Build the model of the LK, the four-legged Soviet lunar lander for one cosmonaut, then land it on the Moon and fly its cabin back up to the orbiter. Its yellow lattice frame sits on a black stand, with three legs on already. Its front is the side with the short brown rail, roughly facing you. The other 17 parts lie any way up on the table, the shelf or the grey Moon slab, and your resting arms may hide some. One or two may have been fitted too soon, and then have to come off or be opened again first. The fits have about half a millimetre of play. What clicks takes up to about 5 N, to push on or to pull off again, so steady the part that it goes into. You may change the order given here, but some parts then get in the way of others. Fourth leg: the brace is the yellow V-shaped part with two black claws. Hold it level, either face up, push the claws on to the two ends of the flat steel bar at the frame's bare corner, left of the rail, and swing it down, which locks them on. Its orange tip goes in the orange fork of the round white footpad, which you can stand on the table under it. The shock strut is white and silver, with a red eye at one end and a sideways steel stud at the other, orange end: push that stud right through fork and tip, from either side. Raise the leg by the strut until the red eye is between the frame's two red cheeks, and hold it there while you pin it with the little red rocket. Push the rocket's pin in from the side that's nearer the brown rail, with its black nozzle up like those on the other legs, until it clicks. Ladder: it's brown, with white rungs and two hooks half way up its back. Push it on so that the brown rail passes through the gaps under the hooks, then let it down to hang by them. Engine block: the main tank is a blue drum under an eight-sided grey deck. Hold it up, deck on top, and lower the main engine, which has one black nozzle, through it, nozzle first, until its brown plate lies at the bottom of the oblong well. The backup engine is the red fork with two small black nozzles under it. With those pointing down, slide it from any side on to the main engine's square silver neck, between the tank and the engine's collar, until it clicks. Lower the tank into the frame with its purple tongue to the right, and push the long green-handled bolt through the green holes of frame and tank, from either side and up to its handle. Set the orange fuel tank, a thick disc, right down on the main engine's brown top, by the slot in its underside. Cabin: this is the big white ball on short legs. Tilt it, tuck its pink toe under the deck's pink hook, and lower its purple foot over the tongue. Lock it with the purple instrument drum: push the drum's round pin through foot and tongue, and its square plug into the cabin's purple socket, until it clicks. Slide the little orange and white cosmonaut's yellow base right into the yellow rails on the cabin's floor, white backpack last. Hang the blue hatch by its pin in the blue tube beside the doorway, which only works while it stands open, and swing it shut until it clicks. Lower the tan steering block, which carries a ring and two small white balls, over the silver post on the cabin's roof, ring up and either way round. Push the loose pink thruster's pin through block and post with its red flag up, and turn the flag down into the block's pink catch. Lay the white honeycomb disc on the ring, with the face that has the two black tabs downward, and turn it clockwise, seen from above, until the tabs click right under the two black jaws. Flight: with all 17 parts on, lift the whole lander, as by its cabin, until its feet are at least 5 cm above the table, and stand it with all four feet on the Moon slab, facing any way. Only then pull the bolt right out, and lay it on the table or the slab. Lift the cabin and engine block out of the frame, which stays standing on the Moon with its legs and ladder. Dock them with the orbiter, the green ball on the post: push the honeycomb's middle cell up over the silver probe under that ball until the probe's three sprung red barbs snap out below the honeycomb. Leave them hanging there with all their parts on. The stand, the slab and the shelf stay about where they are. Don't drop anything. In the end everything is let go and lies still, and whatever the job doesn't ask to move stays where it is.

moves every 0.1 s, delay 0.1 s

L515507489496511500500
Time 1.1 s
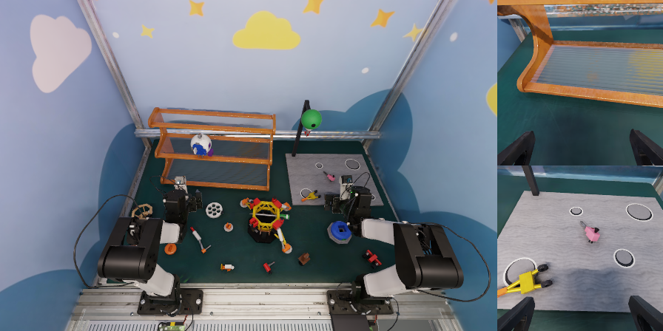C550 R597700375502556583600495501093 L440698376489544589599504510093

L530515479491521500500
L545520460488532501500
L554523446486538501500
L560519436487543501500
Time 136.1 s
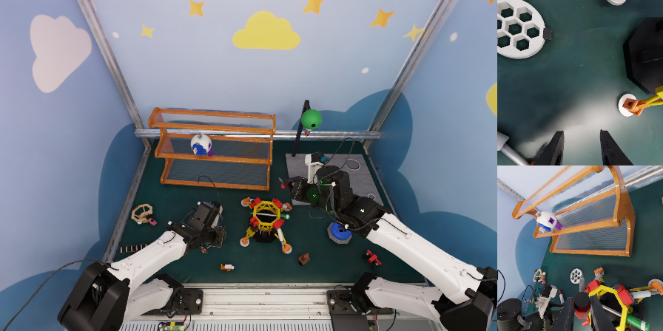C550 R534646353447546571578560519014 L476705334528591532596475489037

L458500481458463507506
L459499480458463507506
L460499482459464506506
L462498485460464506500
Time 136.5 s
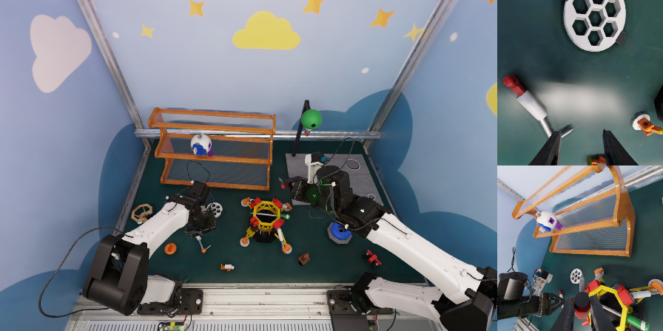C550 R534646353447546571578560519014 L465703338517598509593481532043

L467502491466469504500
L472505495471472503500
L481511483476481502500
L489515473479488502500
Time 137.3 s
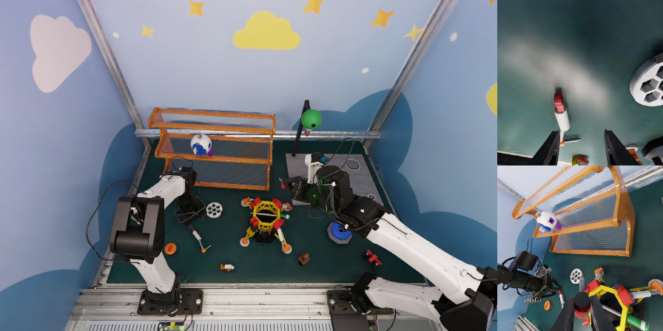C550 R534646353447546571578560519014 L456708345515598489578495563045

L497502471487497502500
L497502471487497502500
L497502471487498502500
L497502471487498502500
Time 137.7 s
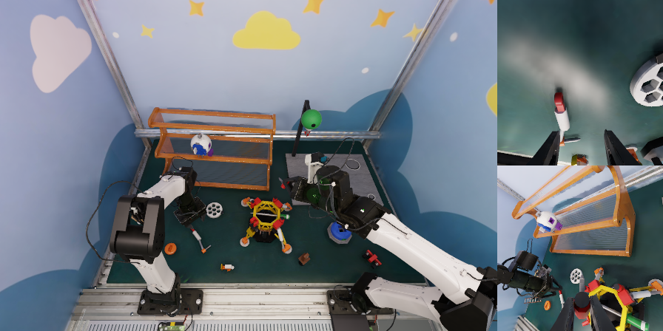C550 R534646353447546571578560519014 L456707345515598489577495563045

L497502471488498502500
L497502471488498501500
L497502471488498501500
L497501472488498502500
L497501473488498502500
L497501473488498502500
L496501473488498502500
L496501473488498502500
L496501473488498502500
L497501473488498502500
L497501473488498502500
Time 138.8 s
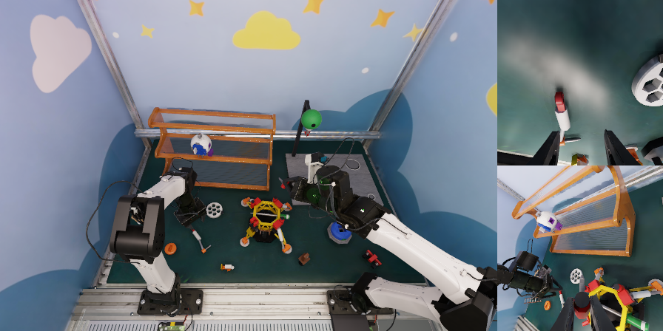C550 R534646353447546571578560519014 L456708344516598487577496564045

L497501475489498502500
L497501476490499502500
L497501477490499502500
L497501477490499502500
L497501478490499502500
L497501478490499502500
L497501478490499502500
L497501478490499502500
L497501478491499502500
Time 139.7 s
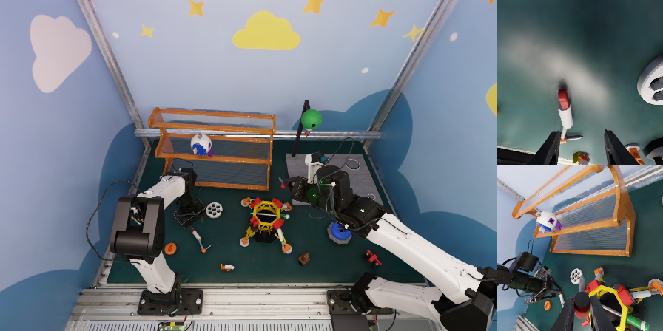C550 R534646353447546571578560519014 L456708342515598485577497564045

L497501480491499501500
L497500485493499501500
L498500490495499501500
L499500491496499501500
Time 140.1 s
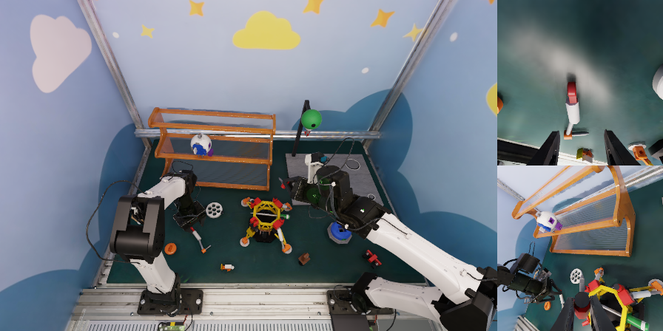C550 R534646353447546571578560519014 L455708339515597481577501564045

L499500492496499501500
L499500492496500501500
L499500492496500500500
L498500492496500500500
L498499492497500500500
L499499492497500501500
L499499492497500501500
L499499492497500501500
L498499492497500500500
L498499492497500500500
L499499493497500500500
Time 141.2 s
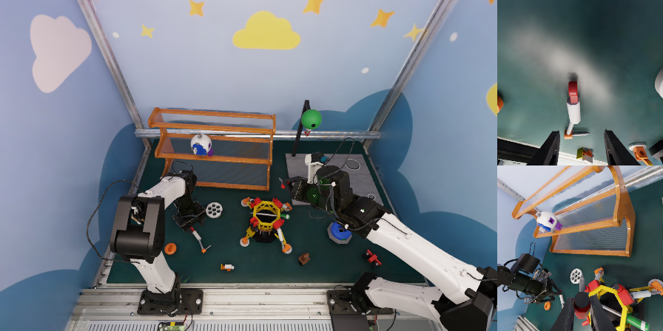C550 R534646353447546571578560519014 L455708339515597480576501565045

L499499494
L499499494
L499499494
L499499494
L499499494
L499499494
L499499495
L499499497
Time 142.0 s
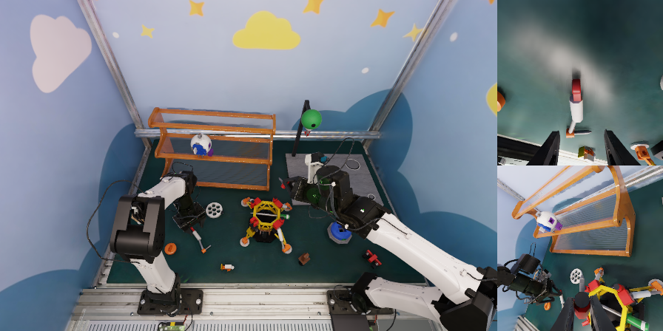C550 R534646353447546571578560519014 L455708338515597479576503565045

hold
hold
hold
hold
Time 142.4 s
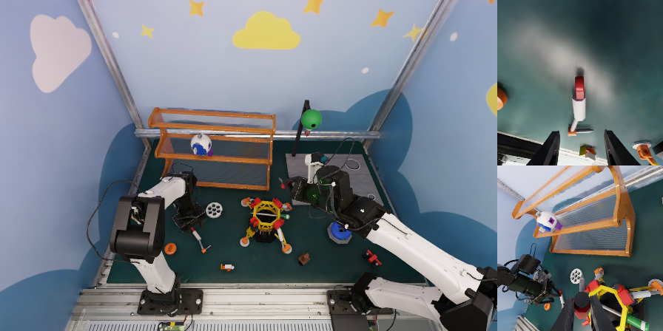C550 R534646353447546571578560519014 L455708337515596478576503565045

L502505499501499500500
L505510498502499501500
L506514497
L505514501504499500500
L505512505505499500500
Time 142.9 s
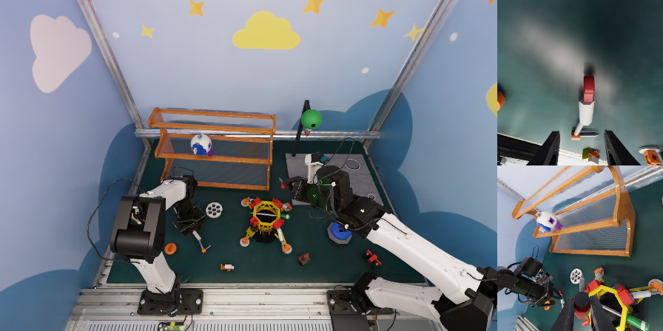C550 R534646353447546571578560519014 L455712334514596476576505565045

L505510506504499500500
L505509506504499500500
L505509504
L504510502501500500500
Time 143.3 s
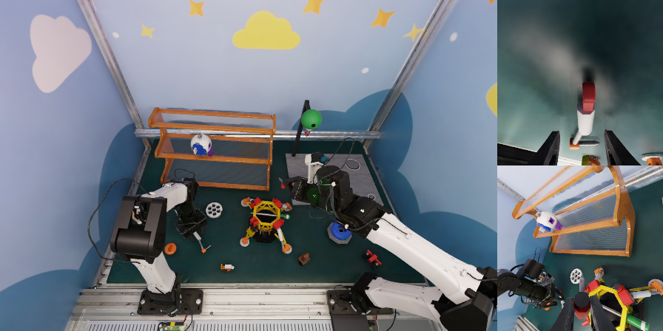C550 R534646353447546571578560519014 L456714334514596477576504565045

L504509502
L503506504
L503505503
L503504503
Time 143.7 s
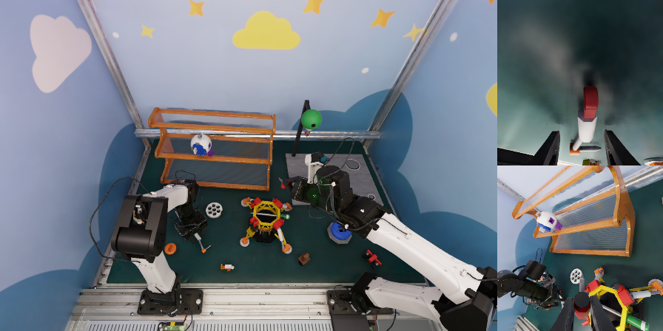C550 R534646353447546571578560519014 L456715333514596477576504565045

L503504503
L503504503
L503503503
L502503503
L502503502
L501503502
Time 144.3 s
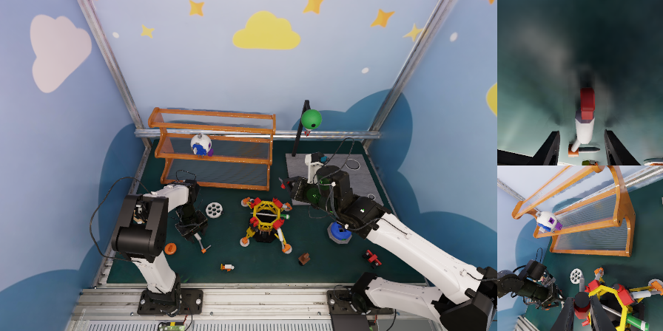C550 R534646353447546571578560519014 L456716334514596478576504565045

L501503502
L501502502
L502502502
L501502502
L501502502
L501502502
L501502502
L501502502
L501502502
L501501501
hold
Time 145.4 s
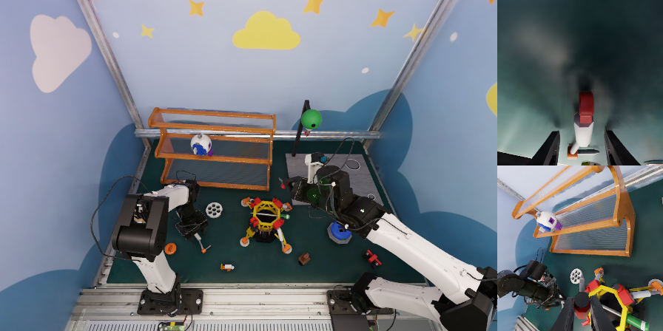C550 R534646353447546571578560519014 L456716334514596478576504565045

hold
L501500500500500500460
L501500500500500500460
L501500500500500500475
